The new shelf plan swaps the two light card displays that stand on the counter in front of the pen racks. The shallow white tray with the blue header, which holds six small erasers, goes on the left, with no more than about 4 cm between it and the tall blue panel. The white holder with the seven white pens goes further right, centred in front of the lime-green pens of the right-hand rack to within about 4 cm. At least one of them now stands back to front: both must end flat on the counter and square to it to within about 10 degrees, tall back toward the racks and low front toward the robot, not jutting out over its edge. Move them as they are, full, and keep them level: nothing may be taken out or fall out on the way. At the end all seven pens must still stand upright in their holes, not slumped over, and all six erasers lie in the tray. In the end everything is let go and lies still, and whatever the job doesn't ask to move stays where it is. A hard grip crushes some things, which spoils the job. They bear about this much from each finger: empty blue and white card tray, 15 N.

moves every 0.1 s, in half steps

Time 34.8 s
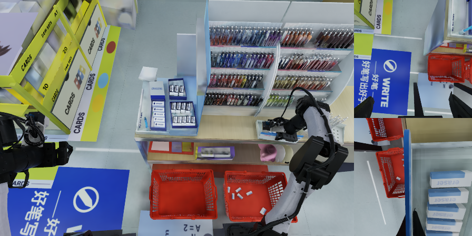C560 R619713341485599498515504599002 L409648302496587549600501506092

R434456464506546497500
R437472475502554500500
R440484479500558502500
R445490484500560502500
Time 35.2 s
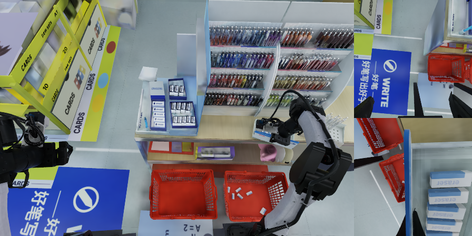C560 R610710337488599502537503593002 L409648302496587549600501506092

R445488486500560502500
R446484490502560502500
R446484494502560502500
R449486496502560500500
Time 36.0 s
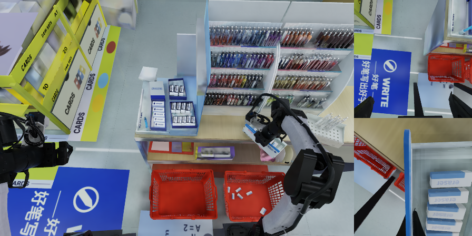C560 R594709337491599508580503560002 L409648302496587549600501506092

R458490505502562498500
R460490504502562498500
R462490506502562498500
R462490506502562498500
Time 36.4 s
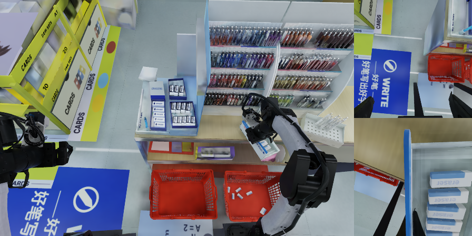C560 R586709338493599509593503536002 L409648302496587549600501506092

R465490508504562497500
R467490509503564495500
R469490511503564495500
R472490513503564495500
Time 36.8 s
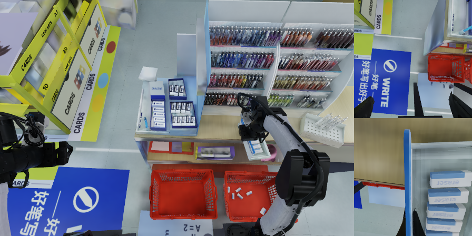C560 R580709339496599509600503509002 L409648302496587549600501506092

R474490516503562495500
R475490520505562495500
R476494518503562495500
R476502514501562496500
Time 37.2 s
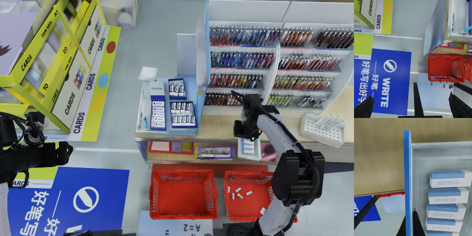C560 R574707341500599512598503481002 L409648302496587549600501506092

R478506514499562496500
R480506515499562494500
R482504517499562494500
R485506519501562494500
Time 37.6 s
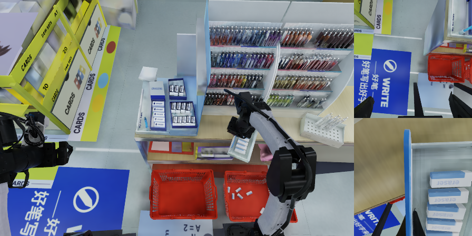C560 R569707343503599510589502454002 L409648302496587549600501506092

R487506520501562494500
R487506520501562494500
R487506522501560494500
R490506524501560494500
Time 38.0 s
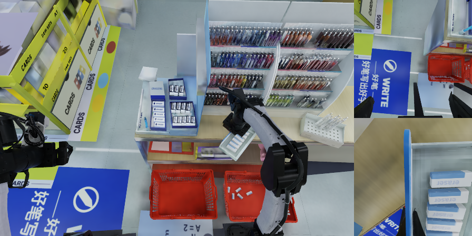C560 R566707346506600508573501431002 L409648302496587549600501506092

R490508526503560493500
R492510528503560493500
R492510526501560494500
R494510525501560494500
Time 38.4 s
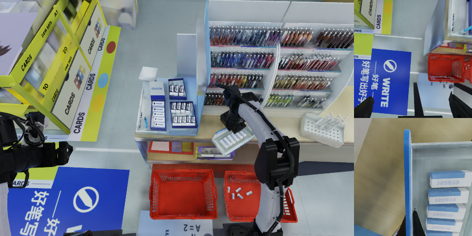C560 R563708350508600505551500414002 L409648302496587549600501506092

R494510527501560492500
R492510526503558491500
R492512528503558491500
R491518532503558493500
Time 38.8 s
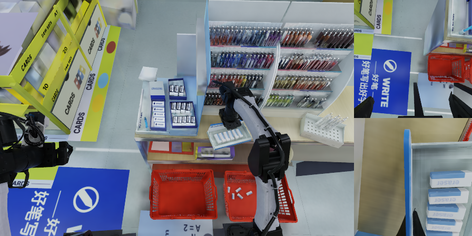C560 R561708355510599502525499403002 L409648302496587549600501506092

R490524538503558493500
R494524527501542494500
R496528523501528494500
R497526521501518494500
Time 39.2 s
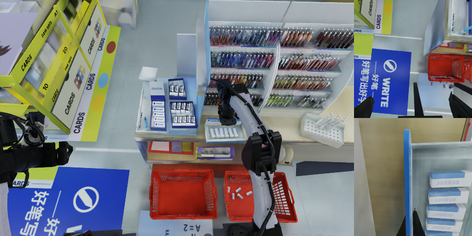C560 R560711360510599500505500400002 L409648302496587549600501506092

R497526521501514494500
R499528516499510492500
R498528512499508492500
R499528508499506492500
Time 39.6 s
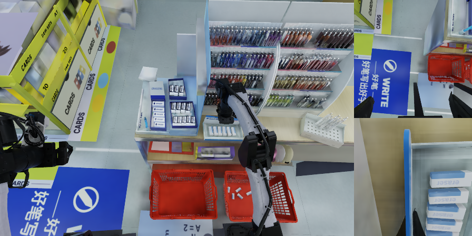C560 R559713362510599500500500400002 L409648302496587549600501506092

R501526504499504494500
R502526502499502494500
R504526499499502494500
R504526497497500492500
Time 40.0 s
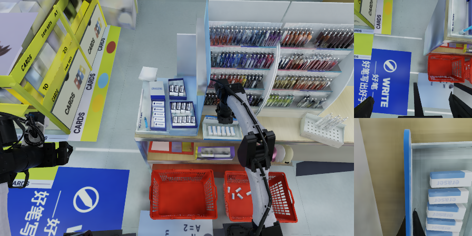C560 R559715363510599501499501400002 L409648302496587549600501506092

R505524491495500493500
R505522493495500493500
R505522493495500493500
R505520493497500492500
R503520495497500492500
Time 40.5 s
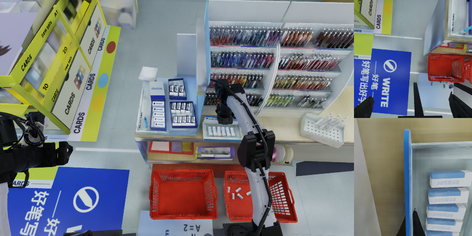C560 R559716363511599500499500400002 L409648302496587549600501506092

R505518493495500493500
R503512495
R502508500
R502504500
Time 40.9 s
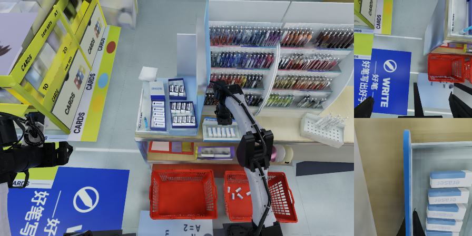C560 R559717363513599499499500400002 L409648302496587549600501506092

R502504500
R502504500
R502504500
R502504500
R502504500
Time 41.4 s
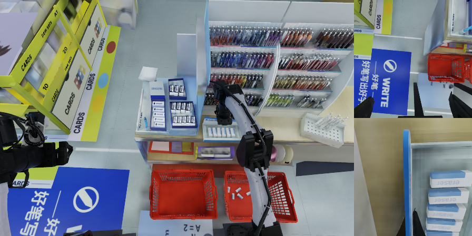C560 R559717363513599499499499400002 L409648302496587549600501506092

R502504500
R502504500
R502504500
hold
R500498500502502500500
R500492500
R501492496500500500525
R502492498500500500525
R500492498502500502513
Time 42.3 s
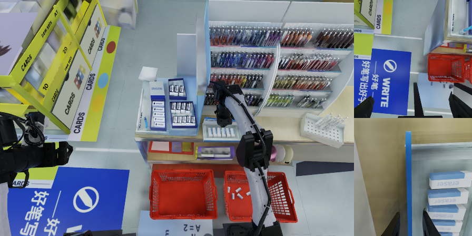C560 R559718363514599499498499400027 L409648302496587549600501506092

R498488500
R498486498
R496480501
R496462503507498503500
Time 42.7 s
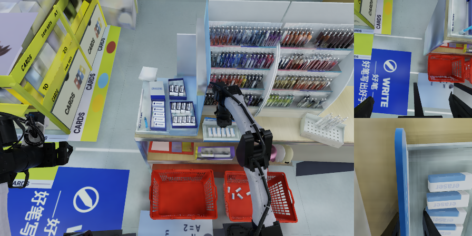C560 R559719362514599498498498400027 L409648302496587549600501506092

R496446503511498504500
R497422505519498503500
R497400507525498504500
R498384510533498503509
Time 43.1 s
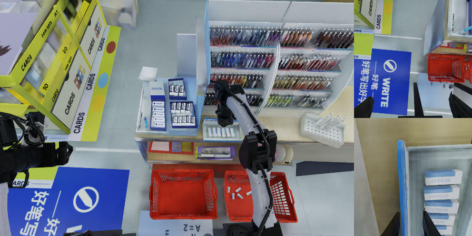C560 R560713362513599504498504400029 L409648302496587549600501506092

R498382510536498500509
R499390504534498499509
R498396500532498497506
R499422484521486493507
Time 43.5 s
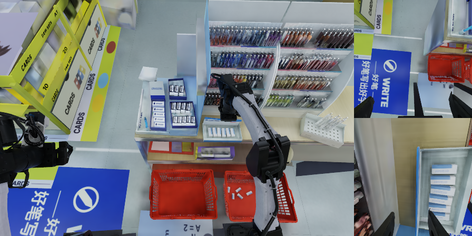C560 R560700363513597519499519402040 L409648302496587549600501506092

R502444471514478488505
R501464455507466483507
R502474449505456479505
R503476445503450477507
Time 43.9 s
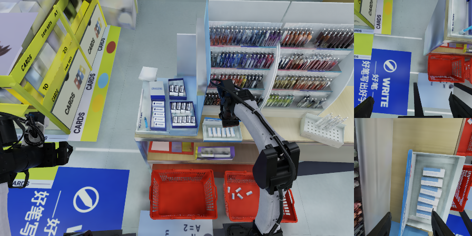C560 R560697356518595524514522403050 L409648302496587549600501506092

R505474444504448477505
R506474446506448477507
R505476444506446475505
R505478444506446475507
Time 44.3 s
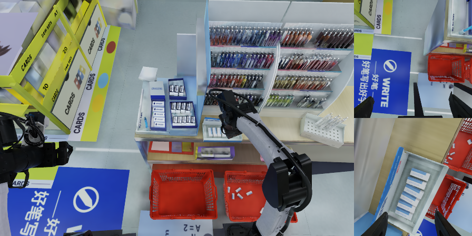C560 R561698346521593530539521410059 L409648302496587549600501506092

R505480444508446474505
R506482446508448474507
R506484446510448474505
R501492453510448474506
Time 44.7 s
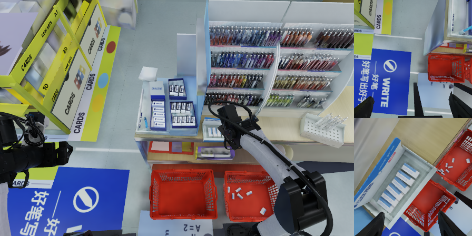C560 R562698337522589540562519424067 L409648302496587549600501506092

R499498458508448474500
R495508468506446475500
R492514475506448473500
R487520480508446472500
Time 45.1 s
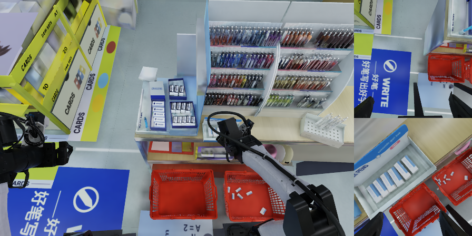C560 R561702332520585549580515442070 L409648302496587549600501506092

R485522480508448474500
R487522480508448474506
R487520480510448474506
R490508485507462481500
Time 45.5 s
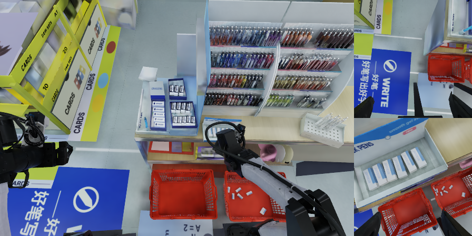C560 R559708329516580558593508463075 L409648302496587549600501506092

R490508485507464483500
R489504492510466486500
R488508488510466486500
R489504492506474489500
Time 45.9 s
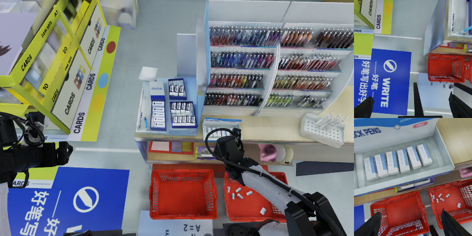C560 R559711327513577563597503476075 L409648302496587549600501506092

R487502492505476493500
R485500494507476495500
R483502493507476495500
R483504493507474495500
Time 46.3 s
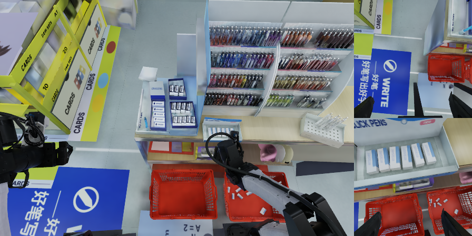C560 R559713327511574567599499484075 L409648302496587549600501506092

R481504493508474497500
R483500493504478497500
R483494495502484500500
R484488501502488502500
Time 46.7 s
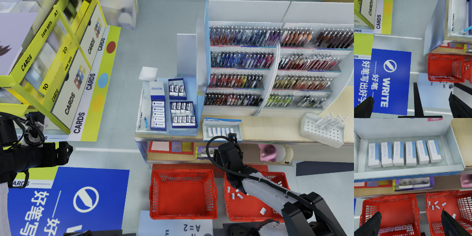C560 R558715326509573568600497491075 L409648302496587549600501506092

R486488500503490504500
R486488500503490504500
R486488500503492504500
R488490502503494504500
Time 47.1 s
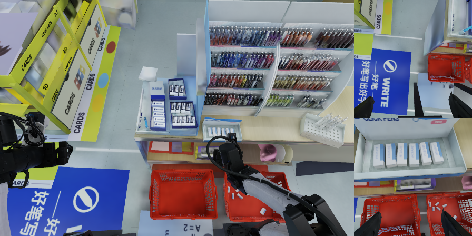C560 R557714326506573569600498493075 L409648302496587549600501506092

R492496501
R494498501
hold
hold
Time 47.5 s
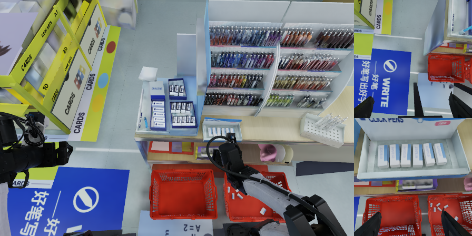C560 R556714326504572569600499495075 L409648302496587549600501506092

hold
hold
R502510514
R505518530
R508532541
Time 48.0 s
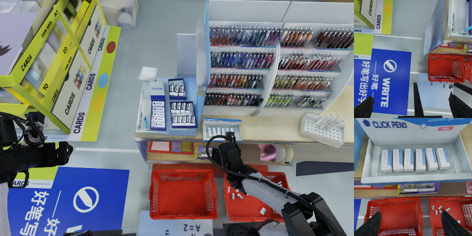C560 R555715328503571570600500496075 L409648302496587549600501506092

R512538549493500497500
R509520557
R503504560
R501498561
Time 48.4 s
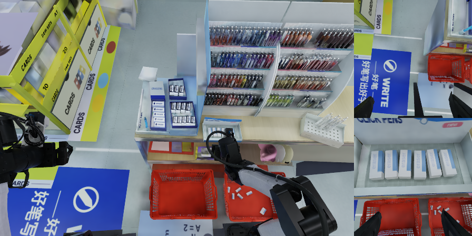C560 R556719333504573568600499496075 L409648302496587549600501506092

R503498558
R503498544
R504500540
R504500540
